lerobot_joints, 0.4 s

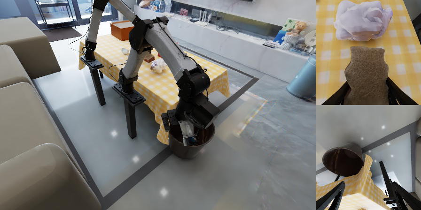R joints -92 120 94 -71 -4 26, -4 -597 63, 7 13 -99, -87 49 0, 94. L joints -21 113 72 -40 38 71, 318 0 53, -11 -61 -79, -99 11 5, 62. Camera -350 -814 553, 52 51 -68, 74 -68 5
{"right_j1.pos": -92.5, "right_j2.pos": 120.4, "right_j3.pos": 94.0, "right_j4.pos": -71.4, "right_j5.pos": -3.8, "right_j6.pos": 26.3, "right_grip.pos": 100, "left_j1.pos": -20.7, "left_j2.pos": 113.3, "left_j3.pos": 72.2, "left_j4.pos": -40.5, "left_j5.pos": 37.6, "left_j6.pos": 71.2, "left_grip.pos": 66}

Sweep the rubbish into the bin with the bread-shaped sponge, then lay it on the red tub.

{"right_j1.pos": -92.5, "right_j2.pos": 120.4, "right_j3.pos": 94.0, "right_j4.pos": -71.4, "right_j5.pos": -3.8, "right_j6.pos": 26.3, "right_grip.pos": 100, "left_j1.pos": -27.3, "left_j2.pos": 121.5, "left_j3.pos": 78.5, "left_j4.pos": -35.1, "left_j5.pos": 36.9, "left_j6.pos": 67.9, "left_grip.pos": 50}
